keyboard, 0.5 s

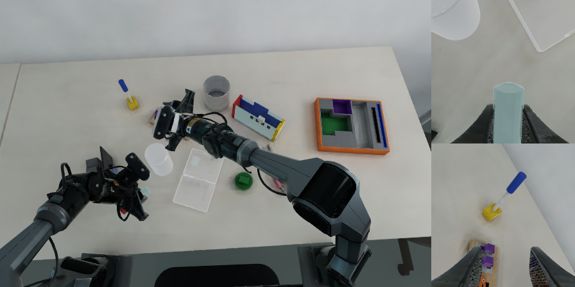R -143 685 381, -67 47 58, 35 -50 80, 41. L -212 769 170, 26 96 13, 64 -6 -76, 22. Camera 860, -1 92 39, 100 1 0

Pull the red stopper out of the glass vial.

R> d7 r33 s46 i14 q13 j4 L> a3 r28 w19 k4 q18 l8 x22
